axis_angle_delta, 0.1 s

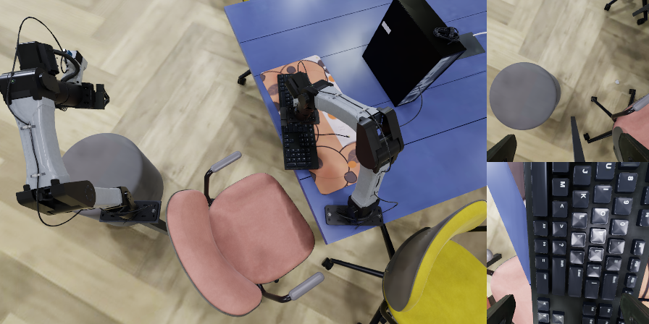R 345 -201 61, 16 5 -99, 9 -100 -4, 92. L 271 445 303, 47 0 -88, -1 -100 0, 92. Camera -182 -13 978, 36 1 -93, 2 -100 0

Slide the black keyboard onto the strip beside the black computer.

right position: 5.0 1.2 1.2; rotation: -0.68 -0.69 -0.24 10.9
left rotation: 0.16 -0.98 -0.14 0.1
